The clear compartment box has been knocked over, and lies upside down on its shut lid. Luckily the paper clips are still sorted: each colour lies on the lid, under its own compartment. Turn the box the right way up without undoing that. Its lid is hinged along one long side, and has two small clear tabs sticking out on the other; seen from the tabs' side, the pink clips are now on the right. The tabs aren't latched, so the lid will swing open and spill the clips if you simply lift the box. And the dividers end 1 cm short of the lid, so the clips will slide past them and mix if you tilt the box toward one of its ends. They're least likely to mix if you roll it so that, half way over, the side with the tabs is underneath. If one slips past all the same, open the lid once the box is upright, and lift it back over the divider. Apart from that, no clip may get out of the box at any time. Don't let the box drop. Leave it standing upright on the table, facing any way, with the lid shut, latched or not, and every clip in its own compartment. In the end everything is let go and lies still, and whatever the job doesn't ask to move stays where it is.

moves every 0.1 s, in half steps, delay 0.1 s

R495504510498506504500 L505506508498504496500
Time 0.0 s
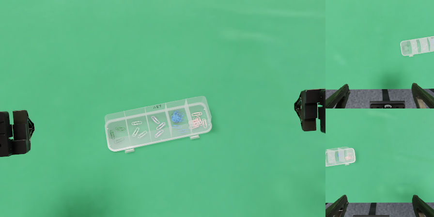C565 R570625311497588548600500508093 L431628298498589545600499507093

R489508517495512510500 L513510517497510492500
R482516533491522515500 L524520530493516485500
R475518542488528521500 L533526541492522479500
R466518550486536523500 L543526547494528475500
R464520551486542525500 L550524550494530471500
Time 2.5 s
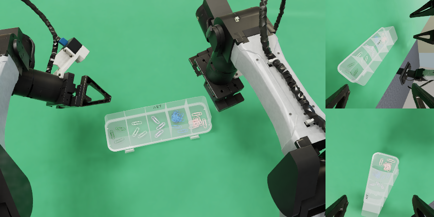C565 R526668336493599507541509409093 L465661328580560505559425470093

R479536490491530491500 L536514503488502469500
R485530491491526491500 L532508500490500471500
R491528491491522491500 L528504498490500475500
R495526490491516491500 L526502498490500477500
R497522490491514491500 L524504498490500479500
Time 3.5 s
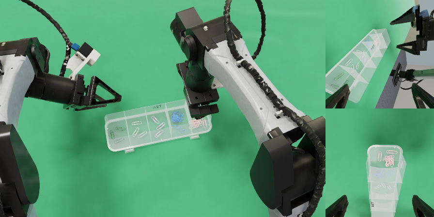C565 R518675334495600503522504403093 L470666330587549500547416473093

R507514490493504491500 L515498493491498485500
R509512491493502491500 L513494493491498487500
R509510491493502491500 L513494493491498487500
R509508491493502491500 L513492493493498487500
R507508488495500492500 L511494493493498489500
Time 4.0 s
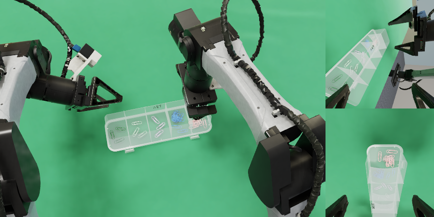C565 R518676334497600502520503402093 L471666330589546500544414474093

R507504488494500494500 L509498493492500493500
R505500488 L504500496494500496500
R505500492
R504500496
hold
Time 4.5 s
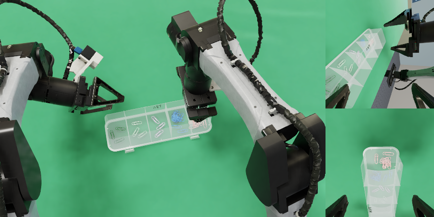C565 R519676333500600500521500402093 L473666329591542499541412477093

hold
hold
hold
hold
hold
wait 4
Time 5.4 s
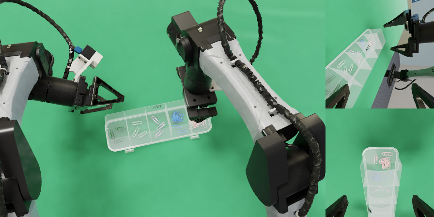C565 R519676333500600500521500402093 L473666329591542499541412477093

hold
R494520496
R490542493
R490562493
R488566501
R487554511508498505500
R487542515510498505500
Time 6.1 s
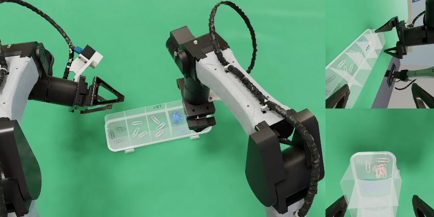C565 R520688330501600496521496402093 L473666329591542499541412477093

R487528515508498505500
R489524511506500504500
R491516509506500502495
R494514504502500502495
R494508502502500502492
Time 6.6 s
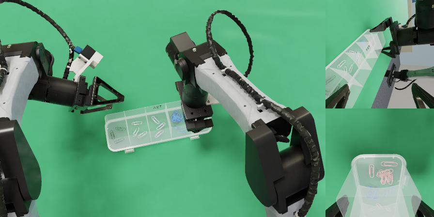C565 R519691332500600499521499402089 L473666329591542499541412477093

R494506502502498502492
R494506500500498502492
R494506500500498500492
R496504500500500500492
R496504500500500500492
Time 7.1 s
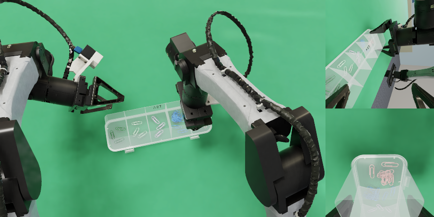C565 R519692332500600500521500402079 L473666329591542499541412477093

R496504500500500500495
R496504500500500500495
R494504506500492500506
R493506510500486500500
R491506519500472500500
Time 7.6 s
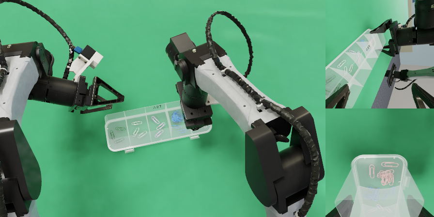C565 R519692332500600500521500402079 L472666329590543499541412477093

R488506527500460500500
R486506531500452500500
R486506531500448500500
R486506531500446500500
R486506531500444500500
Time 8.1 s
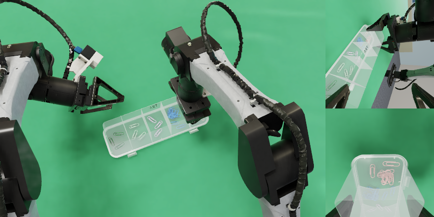C565 R516692337499600500542500409079 L472666329590543499541412477093

R486506529500444500500
R484508529500444500500
R484504525504444502500
R484502525508444507500
R487502519511452511500 L502502500
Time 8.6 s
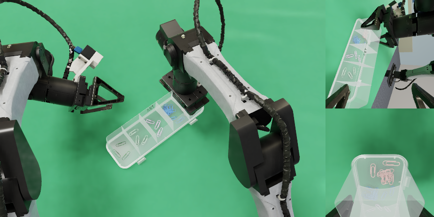C565 R513692341498600500567501426079 L472666329590543499541412477093

R486502523515458515500 L504504500
R486502523517464519500 L506506498
R484502529518466521500 L508510497
R482500533524468530500 L521522494
R479498537527468536500 L531532492
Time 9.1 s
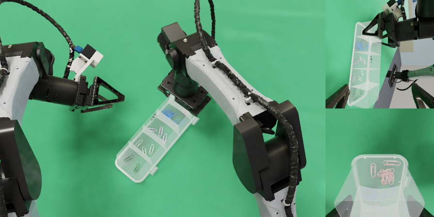C565 R513691340494600501580505440079 L473667329590543499542412475093

R481496537529474540500 L543540491
R483496539529480540500 L548540496
R481500543526486532500 L534522501
R481500543526488530500 L530510506506496498500
R481502543526490528500 L525504508508496499500
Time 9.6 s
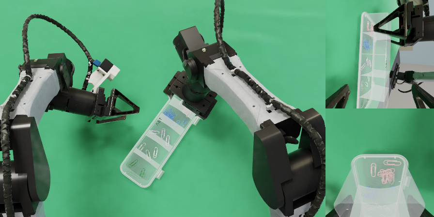C565 R514690338480598507582521446079 L481678327590544496542412478093

R481502541526492530500 L528506502506496498500
R481502543524492526500 L520496501506496496500
R481504543522492524500 L520490501508498497500
R481504543522492524500 L518486503508498497500
R481504543522492524500 L518486501506498496500
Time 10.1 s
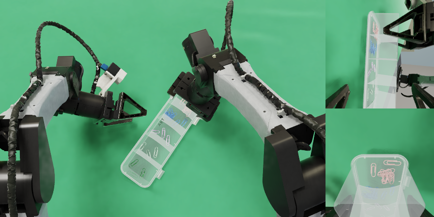C565 R515689338473595512580529448079 L484683328589545497543412479093

R481504541522492524500 L520488500506498496500
R481504541522494522500 L516486499504498496500
R481504541522494522500 L514486499506498496500
R483504541524494524500 L514486499506498496500
R483506541522494522500 L512484497504498494500
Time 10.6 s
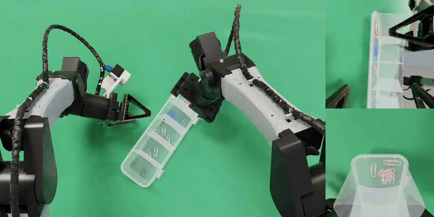C565 R515689338467593515578536449079 L486685328589545498544413479093

R483506541521494518500 L510480497504500494500
R481506541519494513500 L508474499506500494500
R487508537515496511500 L506474498504500494500
R489508533513496509500 L506474498504500494500
R492510529511498509500 L506474498504500496500
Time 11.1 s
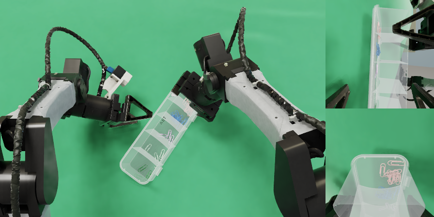C565 R515688340462591519576542451079 L487686328589545498544413479093

R492510527512498507500 L506476498504500496500
R494510526510498507500 L506480498
R494510526510498507500 L504490498
R494510526510498507500 L500500496
R496510526510498507500 L498506496
